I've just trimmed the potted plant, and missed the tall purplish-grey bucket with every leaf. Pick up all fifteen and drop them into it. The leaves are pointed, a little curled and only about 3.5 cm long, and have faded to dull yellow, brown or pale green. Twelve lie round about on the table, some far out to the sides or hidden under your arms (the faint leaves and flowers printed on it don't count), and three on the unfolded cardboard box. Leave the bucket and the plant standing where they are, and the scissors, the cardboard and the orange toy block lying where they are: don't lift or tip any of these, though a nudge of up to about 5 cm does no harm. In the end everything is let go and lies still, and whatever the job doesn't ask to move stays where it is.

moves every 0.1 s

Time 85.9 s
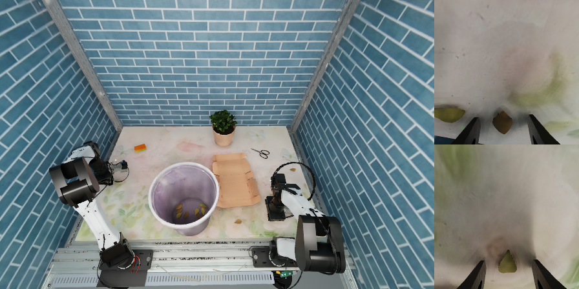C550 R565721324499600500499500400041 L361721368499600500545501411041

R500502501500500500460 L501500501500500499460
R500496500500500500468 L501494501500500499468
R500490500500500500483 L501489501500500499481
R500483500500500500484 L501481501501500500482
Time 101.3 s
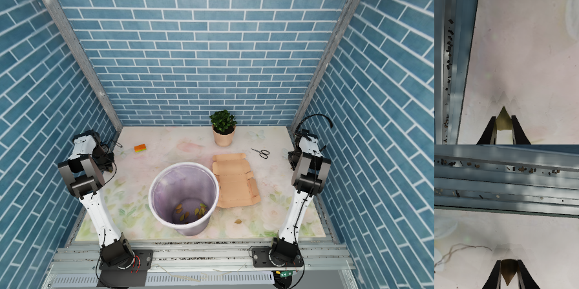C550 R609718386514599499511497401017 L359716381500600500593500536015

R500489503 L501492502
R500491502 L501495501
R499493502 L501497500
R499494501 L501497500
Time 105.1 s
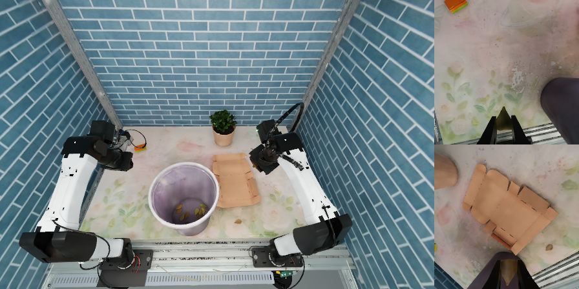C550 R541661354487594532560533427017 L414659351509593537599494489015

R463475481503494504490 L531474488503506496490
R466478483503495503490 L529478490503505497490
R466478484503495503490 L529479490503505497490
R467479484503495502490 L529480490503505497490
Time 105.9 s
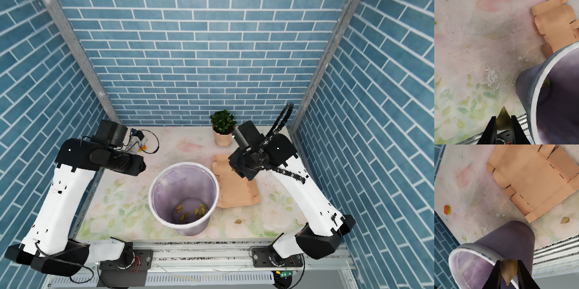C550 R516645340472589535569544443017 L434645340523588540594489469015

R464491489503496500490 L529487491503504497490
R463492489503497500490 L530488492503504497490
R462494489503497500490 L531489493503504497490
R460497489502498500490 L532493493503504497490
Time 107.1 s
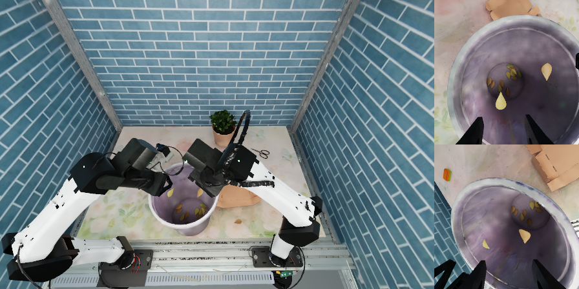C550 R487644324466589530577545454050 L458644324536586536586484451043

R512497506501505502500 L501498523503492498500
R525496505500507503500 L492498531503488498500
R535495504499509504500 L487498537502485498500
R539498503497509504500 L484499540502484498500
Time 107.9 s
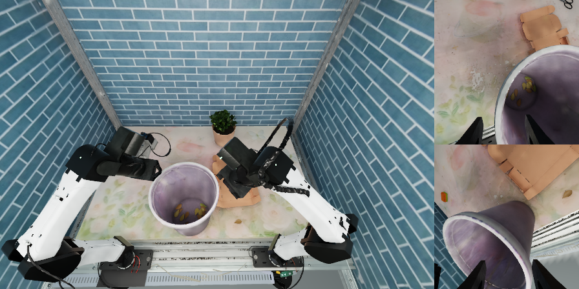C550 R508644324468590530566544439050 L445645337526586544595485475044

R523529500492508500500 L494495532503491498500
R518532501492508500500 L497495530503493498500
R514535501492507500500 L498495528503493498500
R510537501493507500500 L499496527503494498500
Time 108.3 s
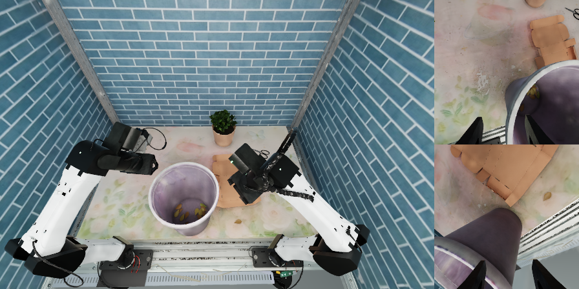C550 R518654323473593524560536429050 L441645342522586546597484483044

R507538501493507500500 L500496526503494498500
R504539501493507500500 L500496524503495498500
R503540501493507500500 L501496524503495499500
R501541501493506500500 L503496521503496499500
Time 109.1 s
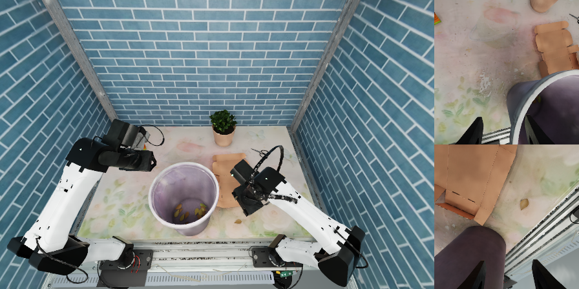C550 R525682319482598509551517416050 L439644345520586547598484488044

R499543499492506499500 L505497518503498499500
R500544499492506499500 L504498515503498499500
R501544499491507499500 L502498510
R500543498492506499500 L500498505
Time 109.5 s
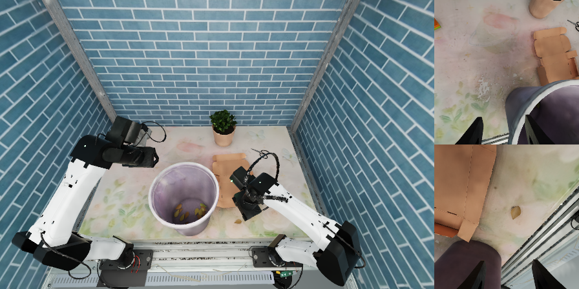C550 R526694317485599501546508412050 L440644349520585549598483489044

R500539499492505499500 L499498502
R499527500495503500500
R499524501496503500500
R500523499496502499500
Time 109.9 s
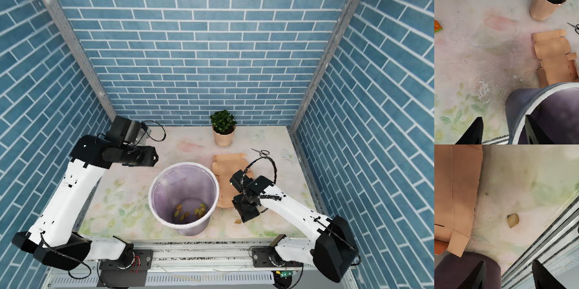C550 R526702317484599498543505410050 L440644349520584550598483490044

R501521498496502498500
R501521497496502498500
R501520498496502499500
R502519497496502498500
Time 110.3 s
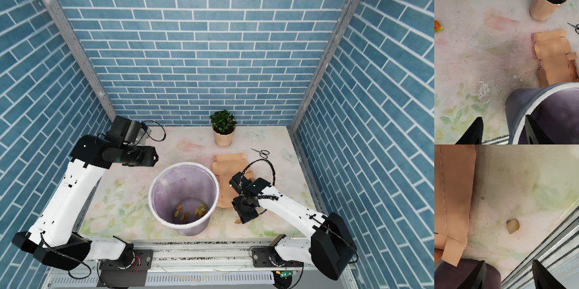C550 R526706317485599497542503409050 L440644349520584550598483490044

R503518497496501498500
R502517497497501498500
R503517497497501498500
R503517496496501498500
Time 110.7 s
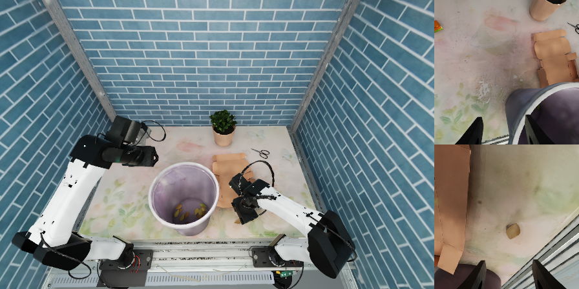C550 R526709317485599496541503409050 L440644349520584550598483490044

R503517496496501498500
R503515496496501498500
R503512496497501498500
R503510497497501498500
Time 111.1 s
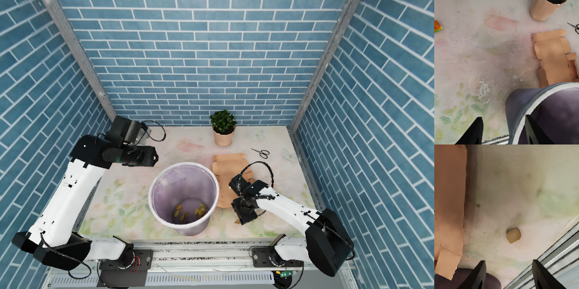C550 R526710317485599496541503409050 L440644349520584550598483490044

R503509496497500498500
R504509495497500498500
R504509495496500498500
R504507496497500498500
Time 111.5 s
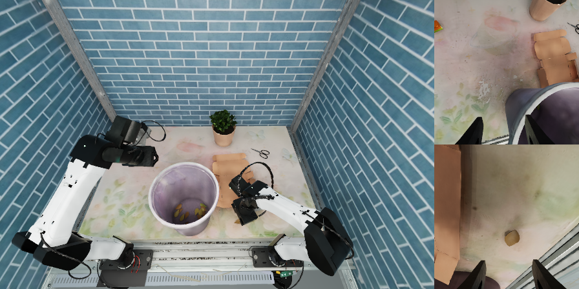C550 R527712317486599495541501409050 L440644349520584550598483490044

R502504498
R501502498
hold
hold
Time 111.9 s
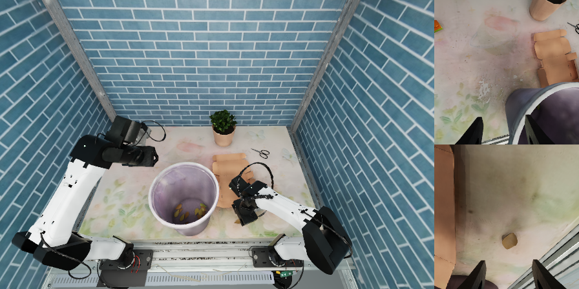C550 R527713316486599494541500409050 L440644349520584550598483490044

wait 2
R497510502501499501500
R494521504502498502500
R494524503502497502500
R493519504503497502500
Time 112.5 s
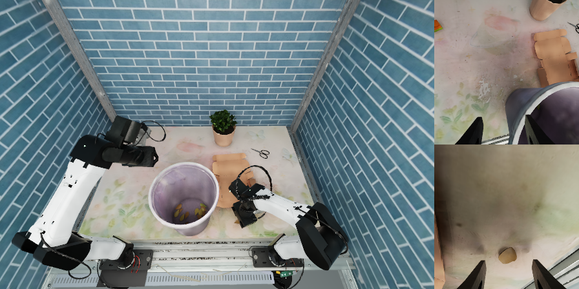C550 R528719316487599493541499409050 L440644349520584550598483490044

R493512504503497502500
R495510502502497501500
R497508500
R499505498
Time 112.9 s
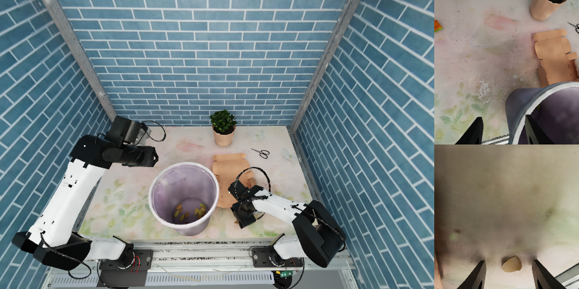C550 R527721316486599494542500409050 L440644349520584550598483490044

R499505498500498500460
R499504498500498500460
R499497499500498500469
R499490499500498499481
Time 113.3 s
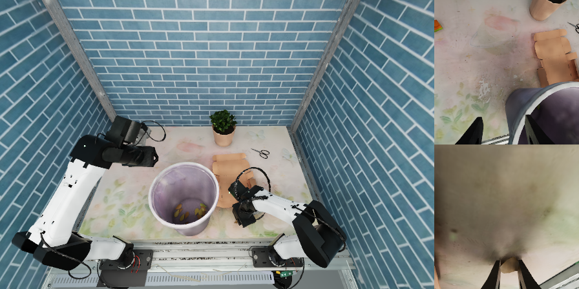C550 R527721316486599493542500409018 L440644349520584550598483490044

R499483499500498499482
R498475501501498500483
R497477502502499501483
R498484501
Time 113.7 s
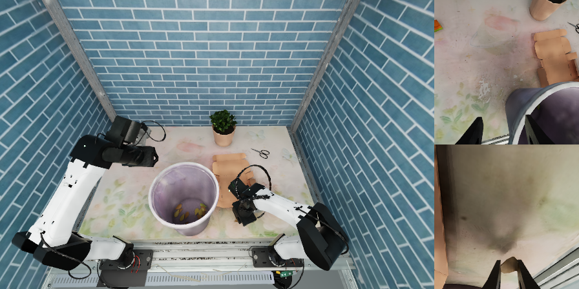C550 R527717316486599493542500409017 L440644349520584550598483490044

R500491499
R499493500
R498493501
R498493502
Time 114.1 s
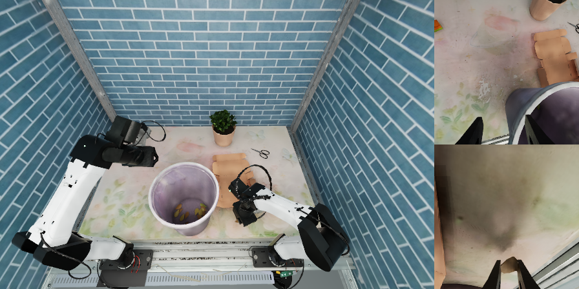C550 R527716315486599492542499409017 L440644349520584550598483490044

R497493502
R497495502
R499497502
R500499501
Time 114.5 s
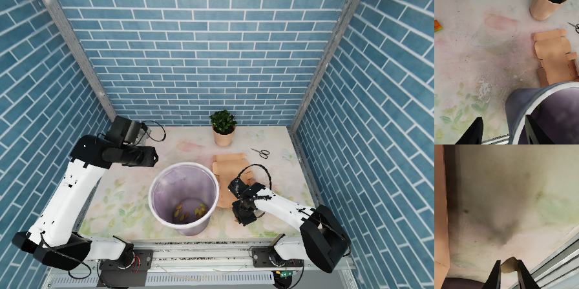C550 R526715316485599493543500410017 L440644349520584550598483490044

hold
hold
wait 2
R501490501501499500490
R501480502502498501490
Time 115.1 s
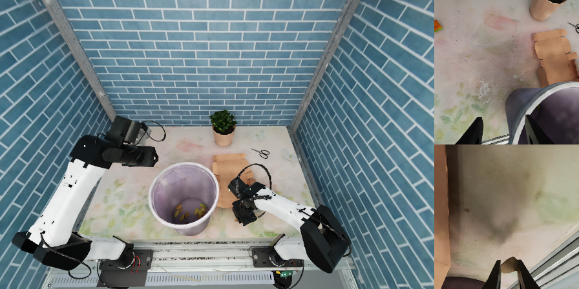C550 R526713316485599494543501410017 L440644349520584550598483490044

R501461504506495503490
R502448503509492503490
R504438503512489503490
R506434501513487503490
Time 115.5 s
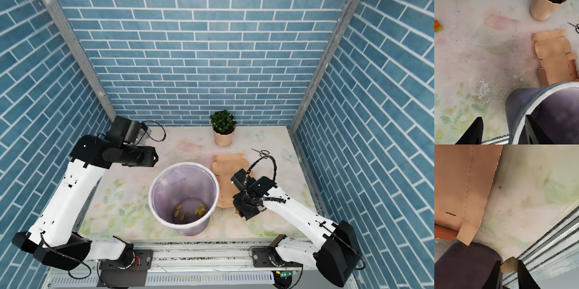C550 R525695319478597505549516414017 L440644349520584550598483490044

R506435500513485501490
R505435499513485500490
R502436499513484499490
R500436500514485499490
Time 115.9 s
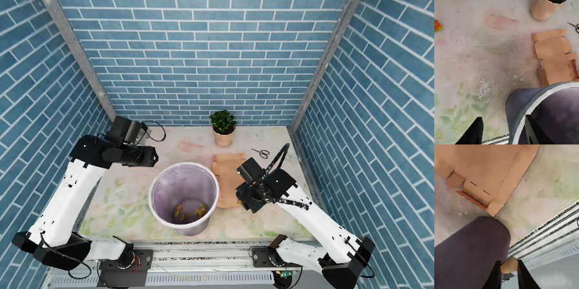C550 R524671320472594518559532426017 L440644349520584550598483490044

R496437501515485500490
R492438503515486500490
R483443505515486500490
R476447506515486500490
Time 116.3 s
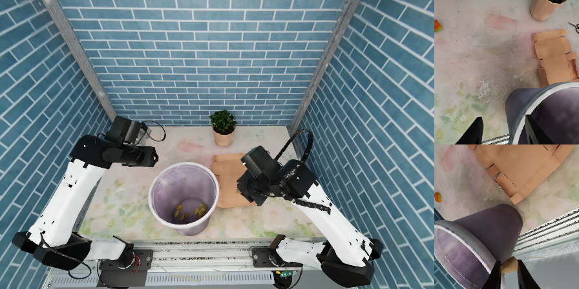C550 R521651321465589529566545440017 L440644349520584550598483490044

R469460507513487500490
R465470507511488499490
R461483508508491498490
R457490508506492497490
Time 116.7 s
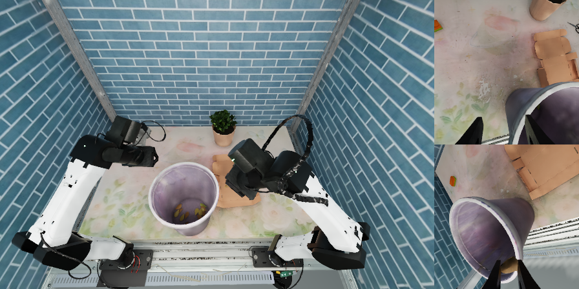C550 R509638321460585533575551458017 L440644349520584550598483490044

R455497508505494497490
R454501508504495497490
R454505508504497497490
R454506508503498497490
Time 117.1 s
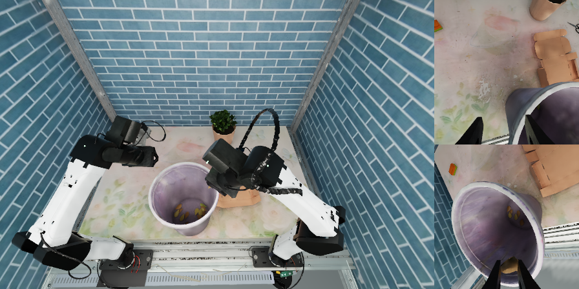C550 R495639321461587531581548466017 L440644349520584550598483490044

R460507507503499498490
R465508507502499499490
R479504506502501500528
R487499506502501502528
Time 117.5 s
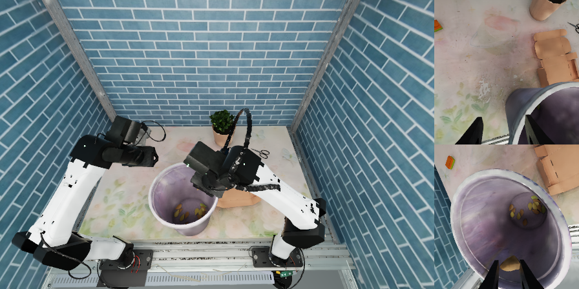C550 R487641321464588530584545469033 L440644349520584550598483490044

R496493503502501505522
R502490501501500507500
R514481495501499511500
R524472490502497515500
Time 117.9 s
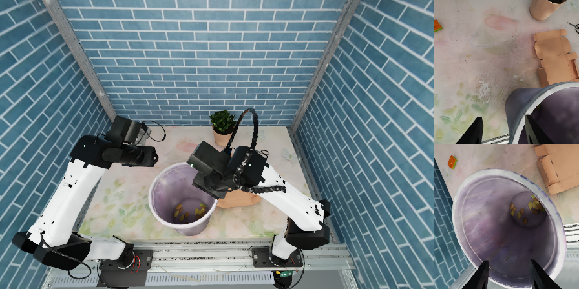C550 R489640320462588530583546469044 L440644349520584550598483490044

R527467487504497517500
R524466486506498517500
R514474489507499513500
R506481493506500510500
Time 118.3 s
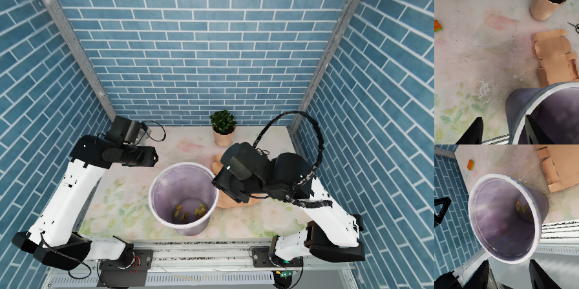C550 R502628314448579534575561473044 L440644349520584550598483490044

R499488497505501507500
R497491500505503506500
R495494503504503505500
R494495505503503504500
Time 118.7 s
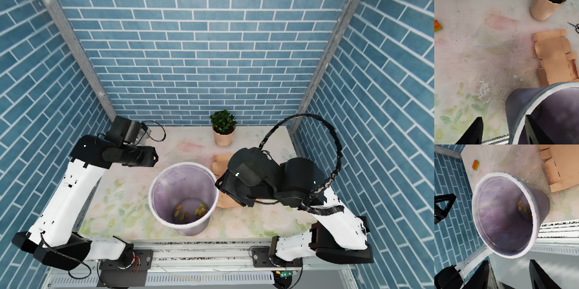C550 R504627312447576536574563475044 L440644349520584550598483490044

R492495507503503504500
R490496507502502504500
R490496506502502504500
R490496506502501504500
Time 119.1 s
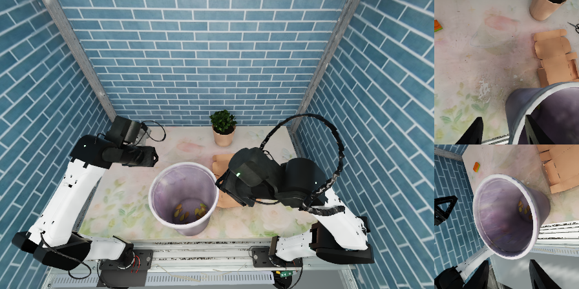C550 R505626312447576537573563475044 L440644349520584550598483490044

R490497505502501504500
R492498504501501503500
R495498503
R498498501
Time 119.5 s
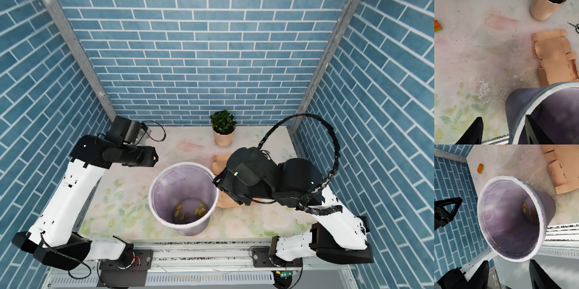C550 R502626313445574539571566475044 L440644349520584550598483490044

hold
hold
hold
hold
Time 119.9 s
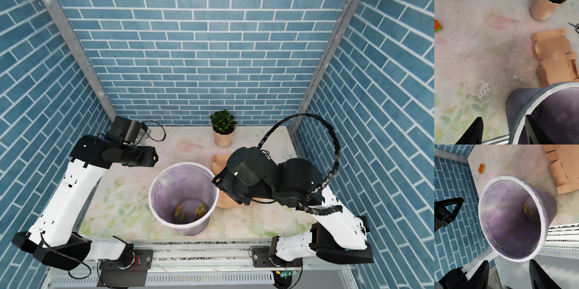C550 R502625314445573539570566475044 L440644349520584550598483490044

hold
hold
hold
hold
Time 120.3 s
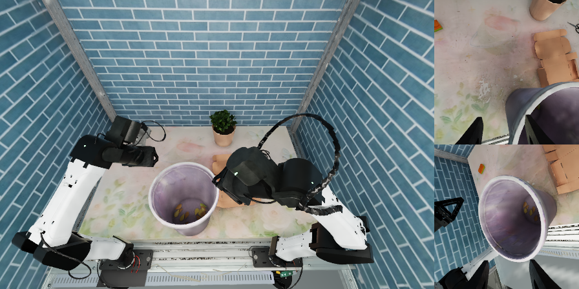C550 R502625314445573539570566475044 L440644349520584550598483490044

hold
hold
hold
hold
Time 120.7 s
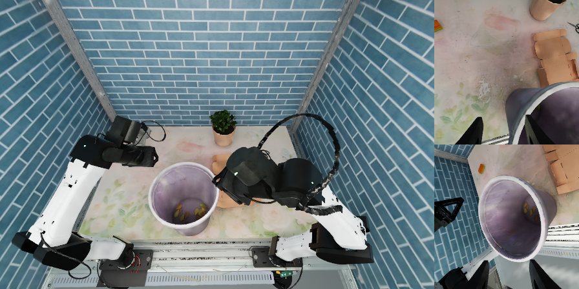C550 R502625314445573539570566475044 L440644349520584550598483490044

hold
hold
hold
hold
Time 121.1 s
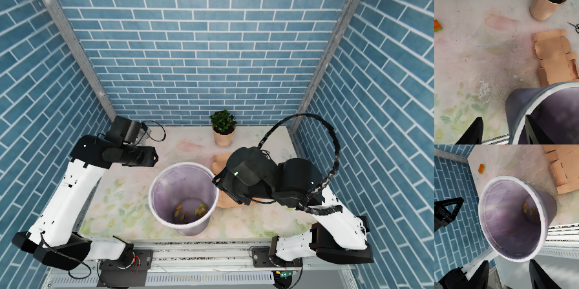C550 R502625314445573539570566475044 L440644349520584550598483490044

done
